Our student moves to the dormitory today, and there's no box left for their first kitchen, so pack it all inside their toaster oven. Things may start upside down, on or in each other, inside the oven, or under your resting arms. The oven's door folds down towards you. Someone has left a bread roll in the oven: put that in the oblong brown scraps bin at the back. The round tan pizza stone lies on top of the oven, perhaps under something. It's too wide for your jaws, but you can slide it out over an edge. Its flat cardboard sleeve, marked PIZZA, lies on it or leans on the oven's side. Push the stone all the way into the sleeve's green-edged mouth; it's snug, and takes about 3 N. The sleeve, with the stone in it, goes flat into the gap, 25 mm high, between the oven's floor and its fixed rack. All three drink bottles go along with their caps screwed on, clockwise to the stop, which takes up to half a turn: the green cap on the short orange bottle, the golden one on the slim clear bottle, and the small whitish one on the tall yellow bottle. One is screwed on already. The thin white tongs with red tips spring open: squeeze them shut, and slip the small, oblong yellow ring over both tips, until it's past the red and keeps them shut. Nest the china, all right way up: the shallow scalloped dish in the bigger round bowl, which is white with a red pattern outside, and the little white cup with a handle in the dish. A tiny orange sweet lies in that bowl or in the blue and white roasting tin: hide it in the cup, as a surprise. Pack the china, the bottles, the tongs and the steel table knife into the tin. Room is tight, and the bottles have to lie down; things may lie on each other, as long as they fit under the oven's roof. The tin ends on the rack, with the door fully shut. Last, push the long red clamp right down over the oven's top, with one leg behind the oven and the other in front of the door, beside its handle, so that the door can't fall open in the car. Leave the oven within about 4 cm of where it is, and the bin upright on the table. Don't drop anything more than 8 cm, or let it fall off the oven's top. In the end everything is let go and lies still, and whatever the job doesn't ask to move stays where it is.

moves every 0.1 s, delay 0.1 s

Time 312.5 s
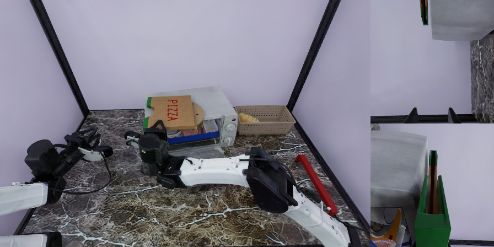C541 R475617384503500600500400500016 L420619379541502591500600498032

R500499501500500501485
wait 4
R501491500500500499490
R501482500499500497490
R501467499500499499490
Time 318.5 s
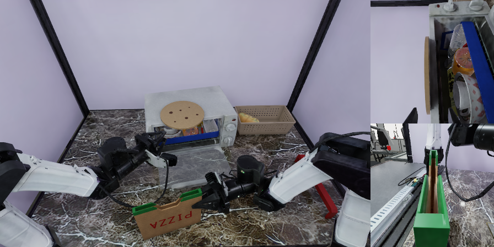C541 R503639319405509470470504595016 L481619373567504574499600496032

R502501497 L503495497
R501500498 L501495499
L500496500
L500496500
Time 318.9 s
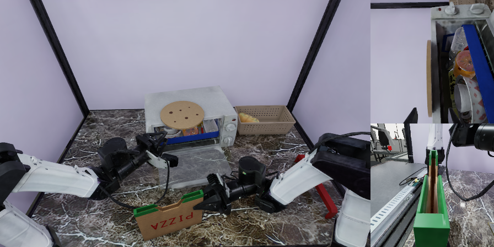C541 R503639318405508469469503595016 L482618372568503574500600497032

L499497500
hold
hold
hold
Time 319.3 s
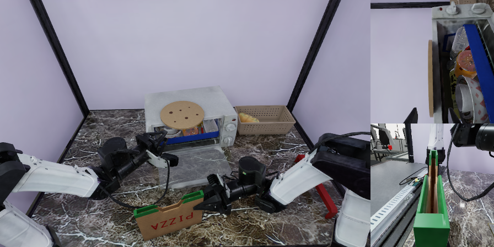C541 R503639318405508469469502595016 L482618372567502574499600497032

L506499507
L513500514
L518500520
L519508521
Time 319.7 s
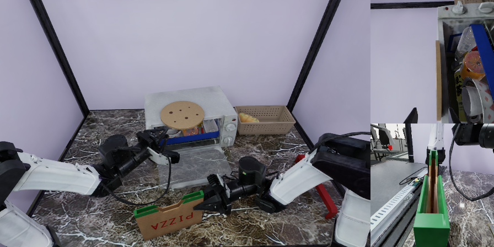C541 R503639318405508469469501595016 L485614375567499574502600500032

L515511517498500502500
L512512514497500502500
L510513512497500502500
L508513511497500502500
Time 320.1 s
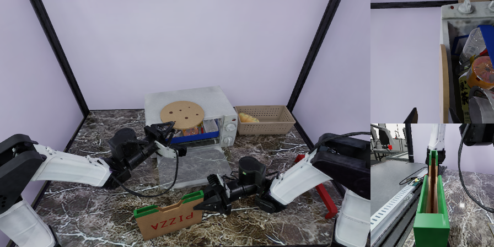C541 R503639318405508469469501595016 L489613379567498574502600501032

L508514511497500503500
L505515508497500503500
L505514508497500503500
L505515508497500503500
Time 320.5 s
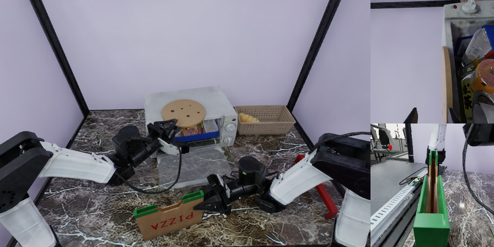C541 R503639318405508469469501595016 L491613381567497574503600501032

L506514509497500503500
L505515508496500503500
L504516506496500503500
L502517504496500503500
